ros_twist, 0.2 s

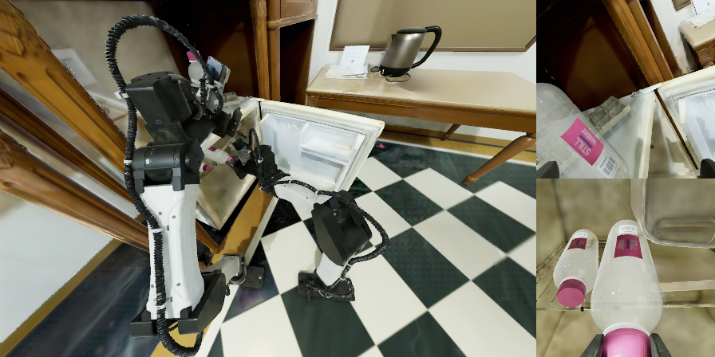R 351 228 317, 38 92 -6, 92 -38 1, 29. L 302 178 568, 100 -7 -2, -7 -87 -48, 94. Camera -91 -4 722, 65 12 -75, 12 -99 -6

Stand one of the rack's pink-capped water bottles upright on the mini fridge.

right_twist: {linear: {x: -0.041, y: -0.096, z: 0.008}, angular: {x: 0.01, y: 0.08, z: 0.02}}
right_gripper: {position: 0.000}
left_twist: {linear: {x: -0.008, y: -0.018, z: -0.002}, angular: {x: 0.29, y: -0.05, z: -0.15}}
left_gripper: {position: 0.094}
